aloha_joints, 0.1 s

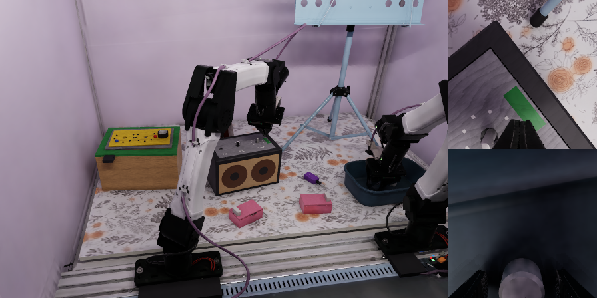R joints -5 77 31 -27 0 0, 241 -330 17, 28 -4 -96, -11 -99 1, 39. L joints -41 116 107 -61 -5 -13, 365 9 162, 31 -16 -94, -45 -89 0, 0. Camera -568 289 688, 84 -13 -52, -15 -99 1
[-0.714, 2.017, 1.868, -1.068, -0.091, -0.228, 0.00, -0.092, 1.341, 0.533, -0.475, -0.006, 0.003, 0.42]

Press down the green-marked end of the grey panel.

[-0.714, 2.017, 1.868, -1.068, -0.091, -0.228, 0.00, -0.092, 1.294, 0.588, -0.580, -0.006, 0.002, 0.43]
